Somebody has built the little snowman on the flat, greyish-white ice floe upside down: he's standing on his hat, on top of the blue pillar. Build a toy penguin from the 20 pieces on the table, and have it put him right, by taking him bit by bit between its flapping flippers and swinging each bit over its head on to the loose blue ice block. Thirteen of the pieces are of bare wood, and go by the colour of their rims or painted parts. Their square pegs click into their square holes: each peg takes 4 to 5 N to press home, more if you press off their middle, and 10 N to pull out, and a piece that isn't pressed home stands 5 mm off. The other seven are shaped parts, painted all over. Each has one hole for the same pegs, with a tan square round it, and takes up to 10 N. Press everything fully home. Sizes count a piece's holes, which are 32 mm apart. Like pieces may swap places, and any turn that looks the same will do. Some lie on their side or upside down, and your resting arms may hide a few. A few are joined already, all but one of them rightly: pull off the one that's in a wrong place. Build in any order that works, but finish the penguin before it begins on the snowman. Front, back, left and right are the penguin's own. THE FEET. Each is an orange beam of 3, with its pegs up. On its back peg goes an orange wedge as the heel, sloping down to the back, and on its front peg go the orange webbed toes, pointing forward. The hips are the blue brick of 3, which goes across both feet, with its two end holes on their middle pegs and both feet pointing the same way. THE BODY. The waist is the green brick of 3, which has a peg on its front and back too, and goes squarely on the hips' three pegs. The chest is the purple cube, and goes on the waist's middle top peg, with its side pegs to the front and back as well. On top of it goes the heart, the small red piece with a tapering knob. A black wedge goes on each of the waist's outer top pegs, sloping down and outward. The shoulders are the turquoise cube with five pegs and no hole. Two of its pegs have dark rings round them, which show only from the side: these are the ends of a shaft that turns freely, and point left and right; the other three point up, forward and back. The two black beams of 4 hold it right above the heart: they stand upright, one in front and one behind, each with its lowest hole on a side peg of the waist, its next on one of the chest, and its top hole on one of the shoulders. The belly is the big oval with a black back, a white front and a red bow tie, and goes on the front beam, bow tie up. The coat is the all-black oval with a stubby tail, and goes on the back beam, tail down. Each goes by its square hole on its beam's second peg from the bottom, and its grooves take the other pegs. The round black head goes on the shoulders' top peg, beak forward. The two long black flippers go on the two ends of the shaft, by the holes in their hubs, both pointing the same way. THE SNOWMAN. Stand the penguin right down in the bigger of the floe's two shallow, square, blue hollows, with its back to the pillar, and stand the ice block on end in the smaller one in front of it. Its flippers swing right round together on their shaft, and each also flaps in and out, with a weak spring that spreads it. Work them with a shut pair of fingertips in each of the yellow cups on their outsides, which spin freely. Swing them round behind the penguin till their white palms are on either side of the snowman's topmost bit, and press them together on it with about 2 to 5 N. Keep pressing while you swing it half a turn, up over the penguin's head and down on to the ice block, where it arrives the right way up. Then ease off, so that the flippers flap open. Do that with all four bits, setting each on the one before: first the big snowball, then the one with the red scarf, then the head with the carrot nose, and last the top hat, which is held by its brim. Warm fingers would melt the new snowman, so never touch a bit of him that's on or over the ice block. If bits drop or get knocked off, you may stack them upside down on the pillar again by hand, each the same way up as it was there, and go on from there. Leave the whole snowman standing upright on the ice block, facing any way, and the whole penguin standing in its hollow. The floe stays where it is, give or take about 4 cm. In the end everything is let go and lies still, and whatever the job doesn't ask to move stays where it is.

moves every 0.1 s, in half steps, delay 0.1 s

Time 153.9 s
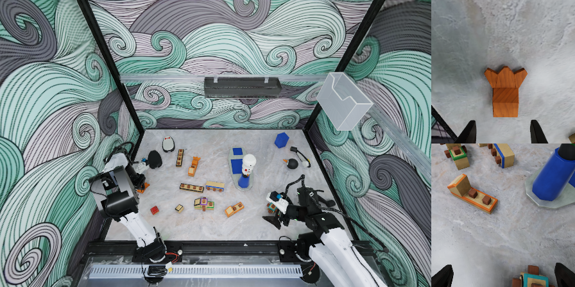C548 R559697328434564540551498586095 L400705356498600499596501472051

L506528498
L503526500
L503526503
L502522506
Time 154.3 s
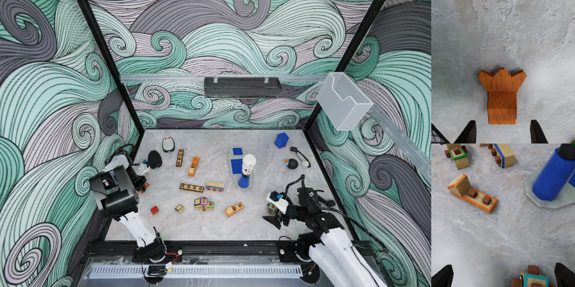C548 R559697328434564540551498586095 L401709355499600498596500472051

L502522506
L503518503
L503518503
L503518503
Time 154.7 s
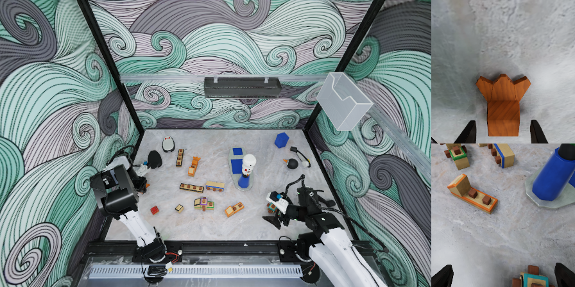C548 R559697328434564540551498586095 L401712355499600498596501472051

L503516503
L504512502
L504506502
L504504502
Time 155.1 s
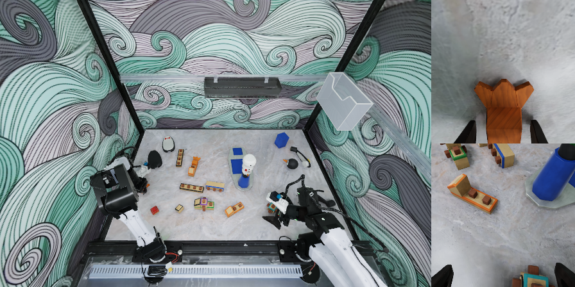C548 R559697328434564540551498586095 L401714355499600499596501471051

L503504500
L504504499
L504504499
L504504499
L506502500
L506504500
L506502500
L506502500
L506502500
L506502500
L506504500
L504502499
hold
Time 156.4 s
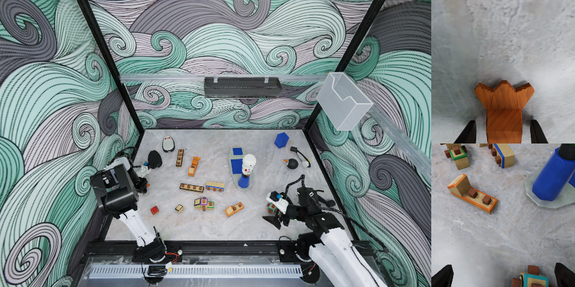C548 R559697328434564540551498586095 L401714356499600499596501471051

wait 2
R503490495
R505478493
R510450484502498499500
R514420480
R513430481
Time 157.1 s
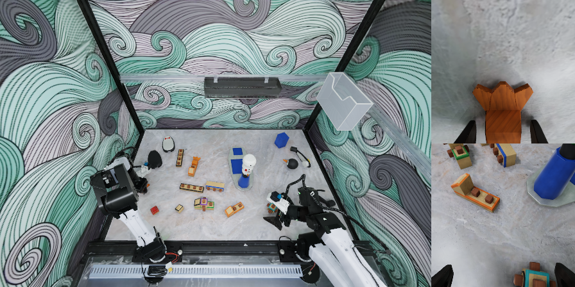C548 R560694327435565540551498586095 L401714356500600499596500471051

R514436470499496498500
R513440460492494497500
R517420459495494497500
R511440467496494498500
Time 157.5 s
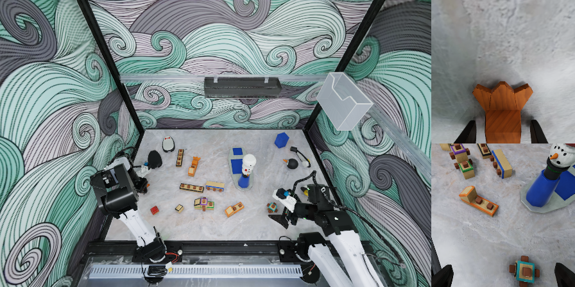C548 R562682325436564542551495586095 L401714356500600499596500471051

R507448459492490497500
R506448452489488494500
R507442459492490494500
R499452462493484485500
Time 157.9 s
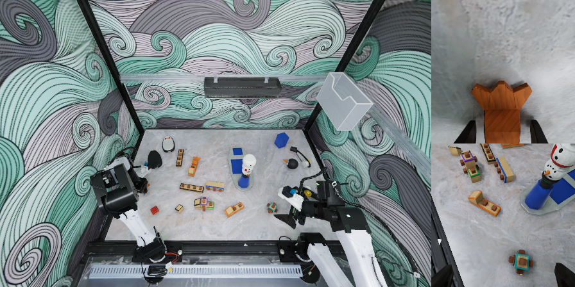C548 R564673322436566540549494587095 L401714355500600499596500471051

R489472457489476478500
R483484462489470469500
R489494472493474461500
R494504481496480459500
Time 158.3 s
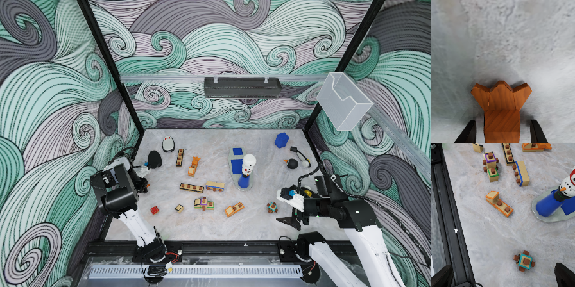C548 R560664316436572527530491595095 L401714355500600499596500471051

R498506489499482456500
R499504496505484456500
R499504498507484457500
R499504498510482457500
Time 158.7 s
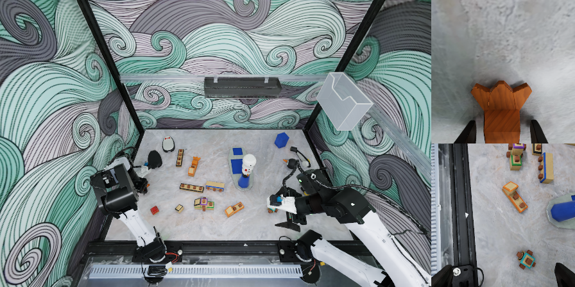C548 R556664313447583515508487599095 L401714355500600499596500471051

R500502500512482458500
R501500502513480460500 L500500500501498502460
R500500500513478460500 L500500500501498502460
R500498500517476462500 L501488502501498502467
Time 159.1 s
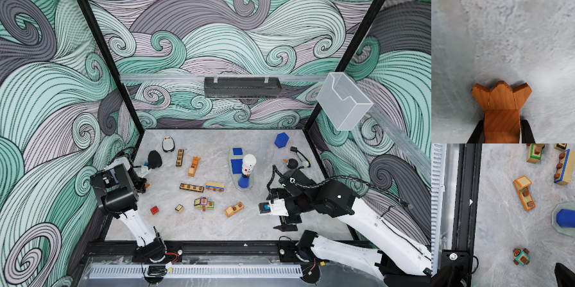C548 R551665311461592511488484598095 L401714355500600499596500471032

R499498498520472465500 L500478500501498502472
R497496500526470469500 L502458499501500502472
R496494501530468474500 L502438499501500502472
R494490502534466478500 L508422491
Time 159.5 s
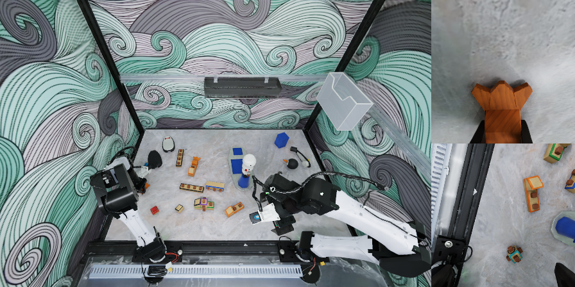C548 R547666309475596511468481593095 L401713354501600497596498471030

R494490505537466479500 L516410478505500503490
R494490508534470481500 L531412460
R495490512532474482500 L545418451504502502490
R496488514531476487500 L552428444
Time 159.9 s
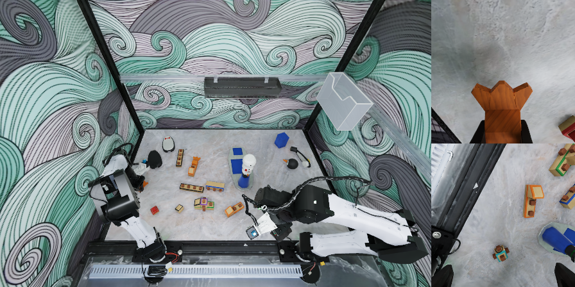C548 R543667306480596519448473581095 L403702351500600499596500471030

R495488512531476487500 L570448447499508498490
R492486512529476488500 L581464453497510497490
R489486512529476488500 L588474458499512498490
R488486513529478488500 L589478462499510498490
